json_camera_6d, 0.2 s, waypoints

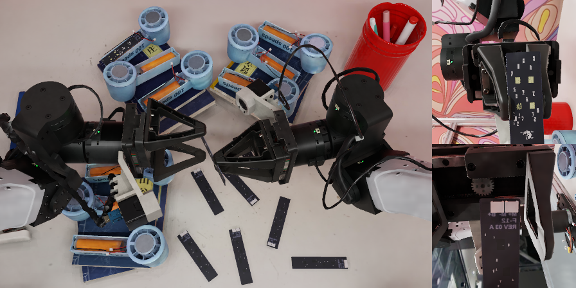R 10 23 559, -97 20 -9, 3 51 86, 19. L -28 -1 558, 100 0 2, -2 47 88, 74. Camera 711, 1 -44 -90
{"right": {"position": [0.010, 0.023, 0.559], "rotation": [-0.222, -0.837, 0.501, 0.025, 0.508, 0.861], "gripper": 0.019}, "left": {"position": [-0.028, -0.001, 0.558], "rotation": [0.008, 0.880, -0.475, -0.023, 0.475, 0.880], "gripper": 0.074}}

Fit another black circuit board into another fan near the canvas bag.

{"right": {"position": [0.008, 0.018, 0.549], "rotation": [-0.229, -0.863, 0.450, -0.001, 0.462, 0.887], "gripper": 0.000}, "left": {"position": [-0.026, -0.009, 0.559], "rotation": [0.015, 0.892, -0.452, -0.014, 0.453, 0.892], "gripper": 0.074}}
